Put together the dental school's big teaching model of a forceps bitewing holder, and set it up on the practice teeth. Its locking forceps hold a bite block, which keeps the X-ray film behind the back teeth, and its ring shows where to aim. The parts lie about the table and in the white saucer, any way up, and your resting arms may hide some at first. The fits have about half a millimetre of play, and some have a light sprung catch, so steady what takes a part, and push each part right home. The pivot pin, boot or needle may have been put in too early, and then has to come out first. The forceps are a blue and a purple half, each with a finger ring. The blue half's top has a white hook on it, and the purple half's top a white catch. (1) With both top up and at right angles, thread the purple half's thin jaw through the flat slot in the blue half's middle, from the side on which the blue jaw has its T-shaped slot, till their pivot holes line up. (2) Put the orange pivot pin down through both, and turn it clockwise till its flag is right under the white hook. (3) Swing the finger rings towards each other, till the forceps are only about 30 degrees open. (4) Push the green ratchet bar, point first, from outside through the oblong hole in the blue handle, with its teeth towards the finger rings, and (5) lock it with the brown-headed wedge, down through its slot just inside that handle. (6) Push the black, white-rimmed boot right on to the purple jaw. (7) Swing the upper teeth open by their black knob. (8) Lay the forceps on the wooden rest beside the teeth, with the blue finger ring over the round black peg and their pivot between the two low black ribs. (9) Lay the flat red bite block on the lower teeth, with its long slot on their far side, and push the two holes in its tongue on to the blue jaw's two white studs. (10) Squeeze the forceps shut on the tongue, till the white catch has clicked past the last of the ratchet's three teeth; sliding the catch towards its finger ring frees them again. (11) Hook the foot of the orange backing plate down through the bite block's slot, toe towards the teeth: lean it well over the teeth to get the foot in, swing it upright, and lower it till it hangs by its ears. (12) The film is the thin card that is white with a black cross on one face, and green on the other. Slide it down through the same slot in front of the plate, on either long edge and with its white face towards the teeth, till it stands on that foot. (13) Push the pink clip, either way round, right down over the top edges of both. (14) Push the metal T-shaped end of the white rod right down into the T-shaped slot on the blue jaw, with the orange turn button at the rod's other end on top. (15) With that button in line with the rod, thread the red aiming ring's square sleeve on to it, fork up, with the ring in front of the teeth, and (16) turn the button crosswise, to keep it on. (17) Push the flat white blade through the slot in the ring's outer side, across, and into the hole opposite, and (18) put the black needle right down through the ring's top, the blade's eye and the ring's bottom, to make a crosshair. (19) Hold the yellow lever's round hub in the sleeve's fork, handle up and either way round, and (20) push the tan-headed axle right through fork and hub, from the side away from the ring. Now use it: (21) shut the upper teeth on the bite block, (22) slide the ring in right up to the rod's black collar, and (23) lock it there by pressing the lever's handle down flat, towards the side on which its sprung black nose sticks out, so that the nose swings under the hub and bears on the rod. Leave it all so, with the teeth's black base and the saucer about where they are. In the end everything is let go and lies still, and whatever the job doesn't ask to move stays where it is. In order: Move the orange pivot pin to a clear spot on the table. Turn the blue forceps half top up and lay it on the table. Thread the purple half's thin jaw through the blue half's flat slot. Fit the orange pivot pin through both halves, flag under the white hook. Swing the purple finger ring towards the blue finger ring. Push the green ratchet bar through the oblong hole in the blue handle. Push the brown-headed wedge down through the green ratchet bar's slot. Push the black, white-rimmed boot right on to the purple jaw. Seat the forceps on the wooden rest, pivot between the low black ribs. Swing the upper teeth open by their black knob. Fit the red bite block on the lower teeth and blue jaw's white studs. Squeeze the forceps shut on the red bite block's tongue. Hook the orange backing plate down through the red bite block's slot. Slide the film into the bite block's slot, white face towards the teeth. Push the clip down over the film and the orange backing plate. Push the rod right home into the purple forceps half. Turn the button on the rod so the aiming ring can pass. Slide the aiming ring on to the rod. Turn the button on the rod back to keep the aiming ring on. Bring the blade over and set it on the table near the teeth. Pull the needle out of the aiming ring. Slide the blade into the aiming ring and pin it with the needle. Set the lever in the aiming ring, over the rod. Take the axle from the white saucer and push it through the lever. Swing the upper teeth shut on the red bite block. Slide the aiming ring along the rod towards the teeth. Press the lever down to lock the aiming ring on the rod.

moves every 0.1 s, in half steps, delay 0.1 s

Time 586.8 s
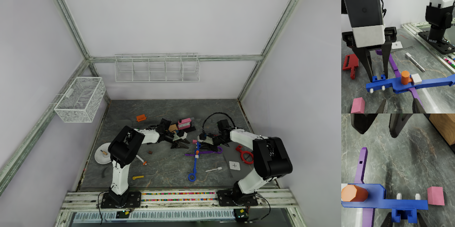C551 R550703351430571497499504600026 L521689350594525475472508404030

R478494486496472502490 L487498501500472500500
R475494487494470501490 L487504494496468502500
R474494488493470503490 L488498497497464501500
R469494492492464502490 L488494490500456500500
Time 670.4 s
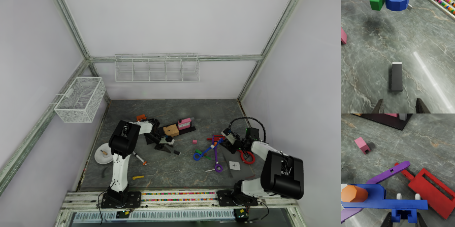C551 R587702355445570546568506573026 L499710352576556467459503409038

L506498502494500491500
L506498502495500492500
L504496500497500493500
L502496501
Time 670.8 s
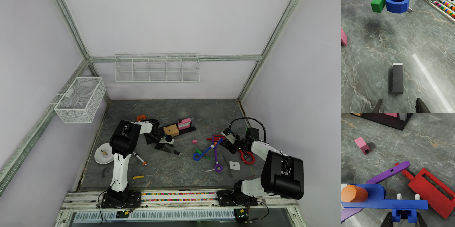C551 R587702355445570546568506573026 L499710352578553466459502409038

hold
hold
hold
hold
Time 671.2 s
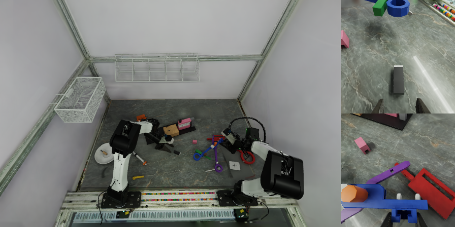C551 R587702355445570546568506573026 L499709352579551466459503409038

hold
L513506501501498498500
L525512502502496497500
L529516495
L528520482498498499500
L526518481
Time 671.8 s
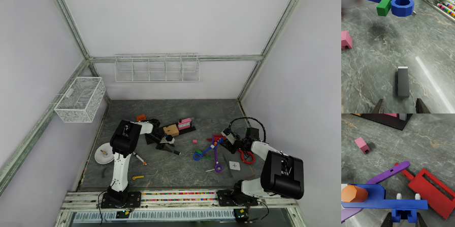C551 R587702355445570546568506573026 L502711352580551468460504408038

L522512488
L520512491
L518514490
L519514489
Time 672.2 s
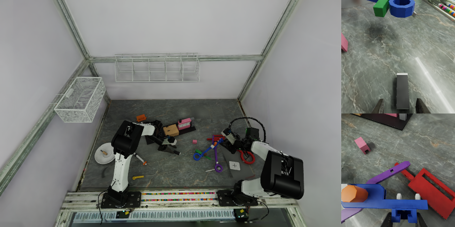C551 R587702355445570546568506573026 L504712351580551468460504408038

L519514489
L517516485
L516516482
L512514484
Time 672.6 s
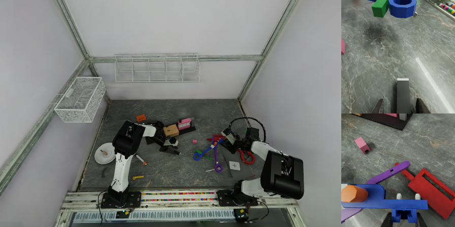C551 R587702355445570546568506573026 L506714350580551468460504408038

L509508489
L506506494
L504506493
L504506493
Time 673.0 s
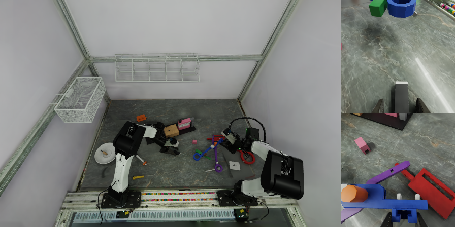C551 R587702355445570546568506573026 L507714350580550468461504408038

L503506492
L503504492
L503502495
hold
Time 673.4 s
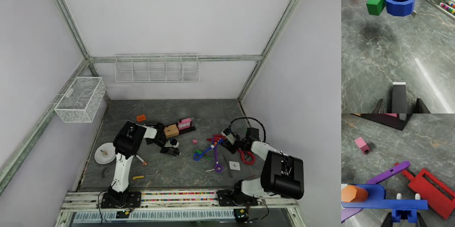C551 R587702355445570546568506573026 L507715348580550467461503408038

hold
hold
hold
hold
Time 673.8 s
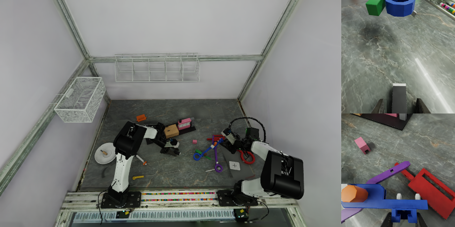C551 R587702355445570546568506573026 L508715348580550468461503408038

L500498500500502500468
L500500500500502500468
L500498500500502500485
L499500502500502500493
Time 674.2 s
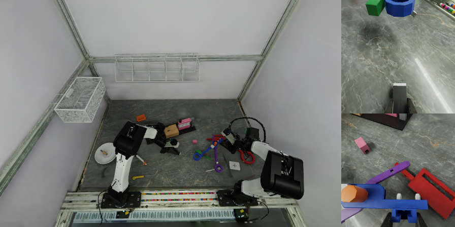C551 R587702355445570546568506573026 L508715348580550467461503408015

L499500502500502500493
L501500503500500500493
R488498497499492502490 L497486501502500497490
R474496493499482502490 L493474496505502496490
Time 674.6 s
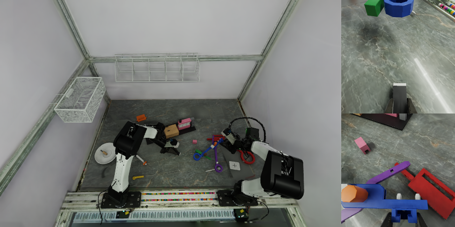C551 R587702355445570545568506573026 L507715348580550467460503408015

R463492491499474502490 L491460492506502494490
R456486491499468502490 L489448491508504491490
R457482496501470503490 L486444496516502486490
R459482497501472503490 L485448502522502481490
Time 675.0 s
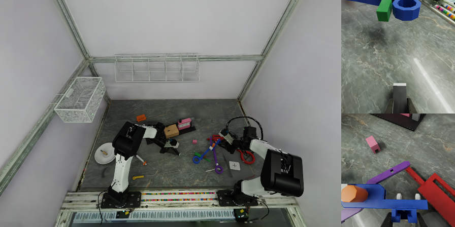C551 R582702355440571537558506581026 L507711347580550466458507410015

R461484498501474503490 L480458506524500477490
R461484501501474503490 L482460513528500475490
R449480498501466503490 L486458522536500471490
R437476498500458504490 L488454530543502466490
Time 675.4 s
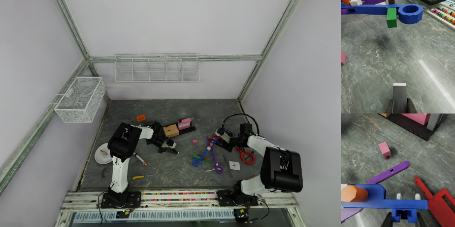C551 R577700356436571530547505588026 L504708347584546470459518411015

R429474495500450504490 L490452538548502462490
R429474492498448503490 L492452542552504460490
R429476488495450504490 L495452542552506460490
R429476485495450504490 L495450542554506461490
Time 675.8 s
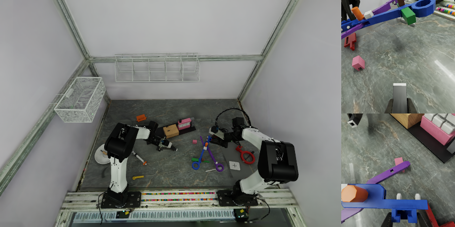C551 R566696359431571514523504597026 L502704352590537478463541417015

R429476485495450504490 L494454539553506462490
R429474485495450504490 L493458536550506466490
R431474485493452503490 L492462531548506466490
R433476483493452503490 L492468528546506470490
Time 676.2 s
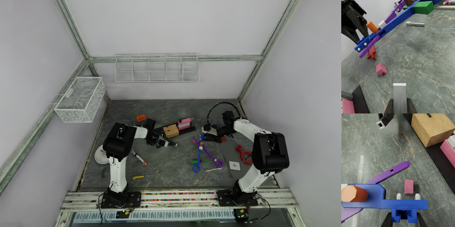C551 R554693361430571497498502600026 L501699358595527483469564430015

R444480480492460502490 L492474523541506474490
R455484481491466503490 L493480519536506478490
R465486480489472502490 L493484515532506480490
R466486483490474501490 L494482517532506480490
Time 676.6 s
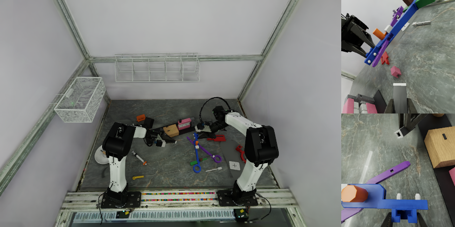C551 R545690363431571484479501598026 L500696360597519484475578443015

R477490480490482501490 L495478518534504481490
R488494478490490501490 L494476520535504479490
R498498477488496500490 L494476520536504480490
R500498481490498501490 L494478517536506480490
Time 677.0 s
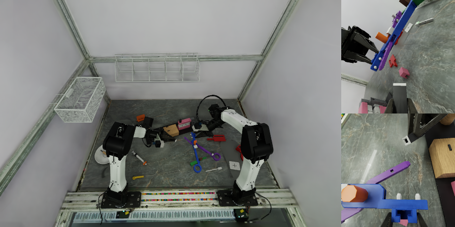C551 R542690363433571480472501596026 L500693362598514483480588456015

R501498484490498501490 L494480520539506480490
R501498484490498501490 L495478523545508479490
R500498486490498501490 L497476524543506480490
R499498490493498500490 L498474525542506482490
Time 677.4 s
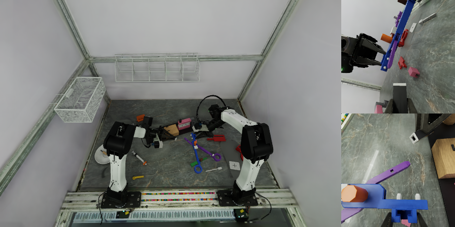C551 R542690361433571477472504596026 L500691363598508482488595472015

R499498497 L499472523541506484490
L498470525540506485490
L507480523540504485490
L514488523539504487490
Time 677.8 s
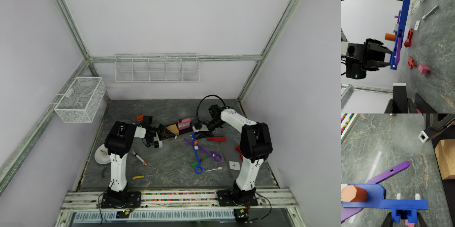C551 R542689361433570476471506596026 L501688366598503480494599488015

L530496519533504490490
L541498517524502492490
L550496511519502493490
L542492513515500495490
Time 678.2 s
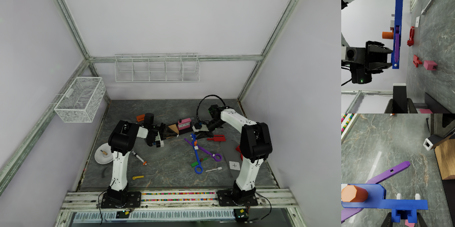C551 R542689361433570475471506596026 L506690367597501477498600499015

L530488509512496496490
L521484509509492497490
L517490504506492499490
L517498499503492499490
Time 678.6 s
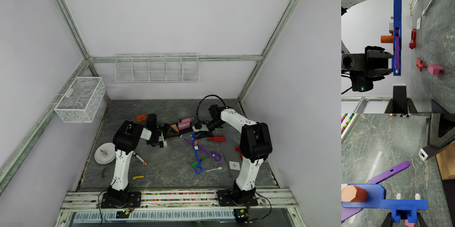C551 R542689361433570475471506596026 L510688366597501475501600504015

L514502497499492502490
L512504496499492502490
L510506495499492502490
L510504495499492502490
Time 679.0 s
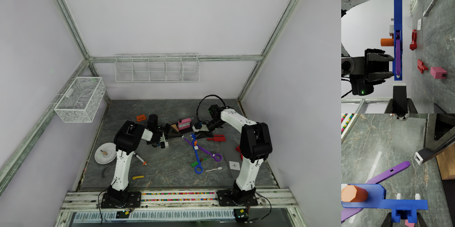C551 R542689361433570476471506596026 L511688365597501474500600504015

L508500498499492502490
L505498503500492500490
L503498507500490500490
L503498507502490501490
